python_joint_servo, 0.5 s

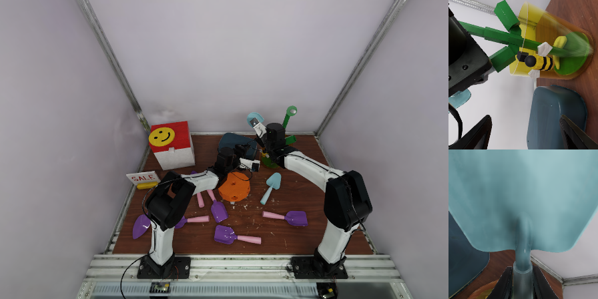R joints 23 110 83 9 19 -36, 556 -133 234, 95 3 -32, 24 -74 63, 19. L joints -35 115 69 34 10 78, 459 -52 164, 68 -70 -22, -34 -4 -94, 79. Camera -49 63 800, 64 1 -77, 0 -100 -1
right.servo_j([0.399, 1.915, 1.453, 0.150, 0.337, -0.620])
right.gripper.move(0.019)
left.servo_j([-0.604, 2.013, 1.208, 0.588, 0.181, 1.357])
left.gripper.move(0.079)

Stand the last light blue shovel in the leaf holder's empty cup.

right.servo_j([0.398, 1.914, 1.453, 0.141, 0.345, -0.620])
right.gripper.move(0.040)
left.gripper.move(0.080)
